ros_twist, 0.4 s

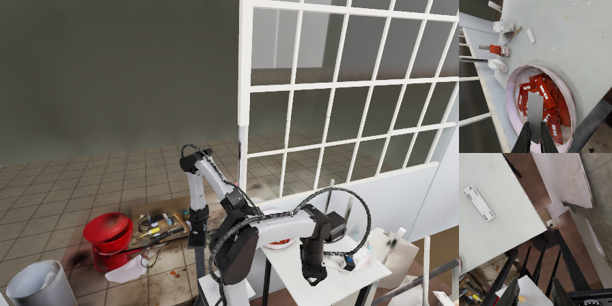R 270 -230 160, 15 -1 -99, -49 -87 -7, 36. L 267 31 116, 80 4 -60, -56 -33 -76, 13. Camera -136 -595 800, 31 86 -40, 94 -33 0

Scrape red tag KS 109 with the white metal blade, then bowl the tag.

right_twist: {linear: {x: -0.005, y: -0.018, z: 0.004}, angular: {x: 0.00, y: 0.01, z: 0.01}}
right_gripper: {position: 0.035}
left_twist: {linear: {x: 0.234, y: -0.150, z: -0.019}, angular: {x: -0.99, y: 0.77, z: 0.83}}
left_gripper: {position: 0.005}
